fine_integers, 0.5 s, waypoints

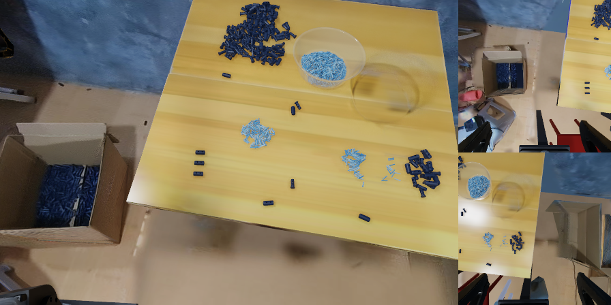R 279 -358 307, 47 0 -89, -1 -100 -1, 93. L 272 353 306, 45 0 -89, 2 -100 0, 93. Camera 37 58 557, 44 3 -90, 4 -100 -1
27867,-35839,30693,-30478,185,-7518,9320,27177,35306,30648,30554,258,7290,9320

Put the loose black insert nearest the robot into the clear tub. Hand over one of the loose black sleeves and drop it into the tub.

27268,-32463,28467,-30389,228,-7847,7820,27227,33838,28542,29948,-1379,7480,7918
